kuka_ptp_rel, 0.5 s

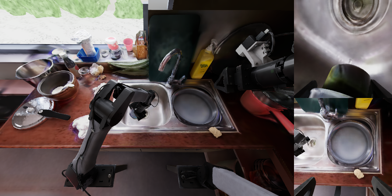R joints -12 76 99 -84 -6 -12, 278 -288 515, 49 1 -87, 3 -100 1, 92. L joints -34 141 91 -50 -20 15, 352 89 101, 4 39 -92, -78 -57 -27, 83. Camera 55 -3 760, 55 1 -83, 1 -100 0

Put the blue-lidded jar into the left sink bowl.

L: PTP_REL {A1 -0.13, A2 5.34, A3 0.89, A4 3.95, A5 -0.19, A6 -0.70}
L: GRIP(42.6)
